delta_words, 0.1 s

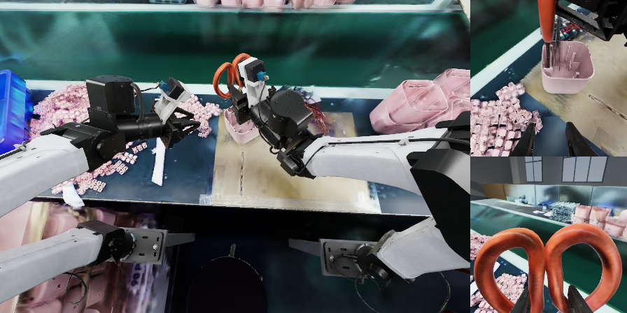R -7 377 343, -54 4 84, 84 -1 54, 37. L -124 430 271, 69 56 46, 56 -1 -83, 32. Camera 565, -3 93 37, 100 3 0

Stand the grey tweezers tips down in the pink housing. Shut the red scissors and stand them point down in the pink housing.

R down 9 away 1 tipleft 1 close 37 L right 0 tipaway 0 open 1
